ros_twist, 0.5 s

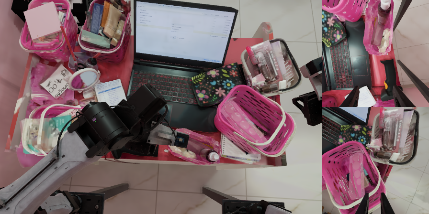R 327 -362 269, 44 21 -87, 41 -91 -1, 19. L 225 22 249, 8 -34 -94, -96 21 -16, 52. Camera 125 -13 860, 28 4 -96, 4 -100 -3

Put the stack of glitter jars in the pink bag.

right_twist: {linear: {x: 0.000, y: 0.000, z: 0.000}, angular: {x: 0.00, y: 0.00, z: 0.00}}
right_gripper: {position: 0.019}
left_twist: {linear: {x: 0.020, y: 0.115, z: 0.002}, angular: {x: 0.12, y: -0.06, z: -0.06}}
left_gripper: {position: 0.052}
